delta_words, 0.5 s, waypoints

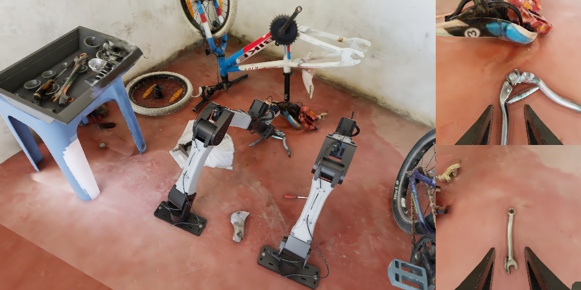R 546 944 886, 41 72 56, 81 -1 -59, 45. L 235 936 982, 55 70 46, 65 -1 -76, 45. Camera 983, 0 72 69, 100 1 0

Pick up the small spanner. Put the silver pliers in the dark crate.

R right 1 down 23 tipaway 0 close 1 L left 12 down 33 near 5 tipnear 1 cw 1 tipleft 2 open 1
